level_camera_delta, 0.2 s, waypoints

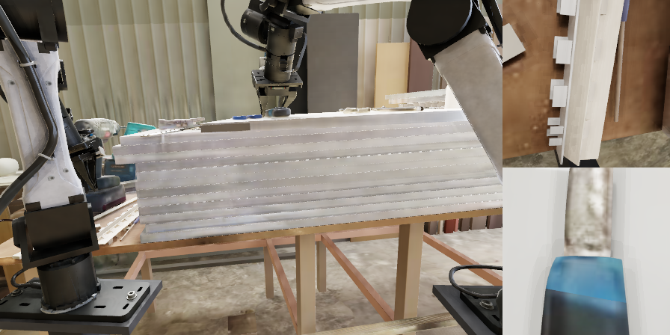R 49 -2 655, -11 83 55, 98 0 19, 37. L -351 133 549, 25 96 12, 96 -26 9, 13. Camera 253, -1 20 98, 100 5 0

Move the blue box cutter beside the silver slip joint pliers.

R508463499503502502463 L500500500500500500501
